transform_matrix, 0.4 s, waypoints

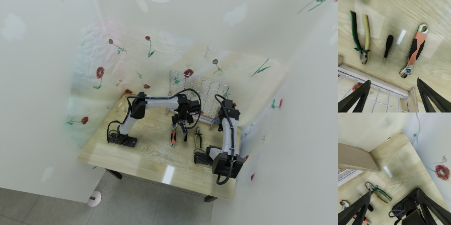R 164 -346 174, 27 -22 -94, -65 -76 -1, 91. L 167 -88 112, -1 -6 -100, -34 94 -6, 91. Camera -369 -120 989, 57 13 -81, 23 -97 0
right matrix: 0.714 -0.646 0.270 0.164 -0.607 -0.763 -0.220 -0.346 0.348 -0.007 -0.937 0.174; gripper: 0.091
left matrix: -0.942 -0.335 -0.005 0.167 -0.334 0.940 -0.062 -0.088 0.026 -0.057 -0.998 0.112; gripper: 0.091

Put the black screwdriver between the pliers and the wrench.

right matrix: 0.713 -0.647 0.271 0.164 -0.608 -0.763 -0.221 -0.346 0.350 -0.008 -0.937 0.174; gripper: 0.092
left matrix: -0.775 -0.632 0.011 0.203 -0.623 0.762 -0.176 -0.048 0.103 -0.144 -0.984 0.166; gripper: 0.092
